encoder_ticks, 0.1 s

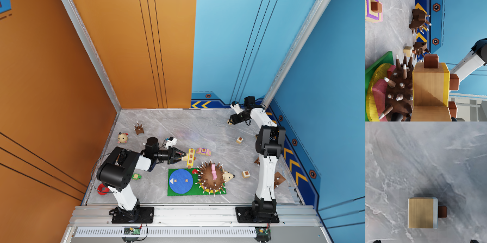R joints -5 139 121 -44 -14 -26, 580 -313 70, 46 20 -86, 41 -91 0, 71. L joints -18 100 29 51 71 -72, 262 52 133, 1 -99 -11, 0 -11 99, 31. Camera -124 56 884, 65 0 -76, 0 -100 -1
1988,3628,3422,1543,1886,1753,71,1848,3189,2383,2629,2851,1234,31

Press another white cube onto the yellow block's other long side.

1993,3663,3442,1556,1890,1761,71,1848,3189,2383,2629,2851,1234,0
